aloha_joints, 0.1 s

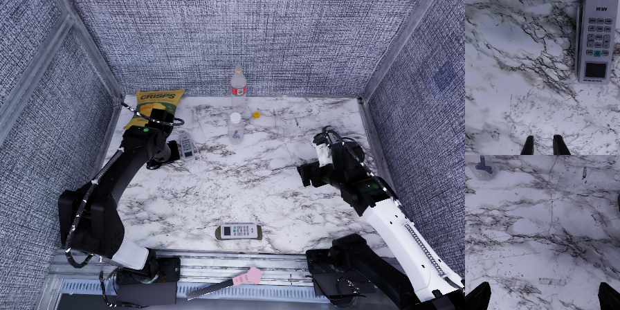R joints 14 50 41 -37 -2 -1, 265 -240 180, 68 18 -71, 25 -97 0, 92. L joints -14 92 73 -55 -9 -27, 340 246 138, 29 9 -95, 25 -97 -1, 14. Camera -100 20 882, 51 0 -86, -5 -100 -3
[-0.248, 1.610, 1.282, -0.957, -0.164, -0.463, 0.16, 0.238, 0.872, 0.719, -0.639, -0.027, -0.016, 0.99]

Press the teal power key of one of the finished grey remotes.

[-0.235, 1.522, 1.252, -1.034, -0.140, -0.422, 0.62, 0.238, 0.872, 0.719, -0.639, -0.027, -0.016, 1.00]
